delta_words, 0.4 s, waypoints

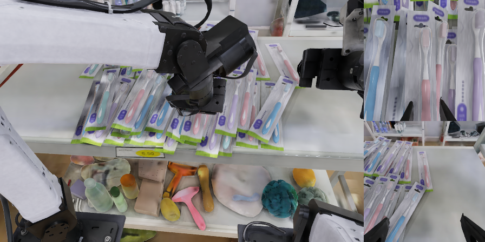R 262 279 395, 7 52 85, 100 1 -9, 92. L 21 369 405, 9 83 55, 98 2 -19, 31. Camera 417, -4 72 69, 100 5 0

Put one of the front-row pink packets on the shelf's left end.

R right 0 L down 6 tipaway 0 open 1
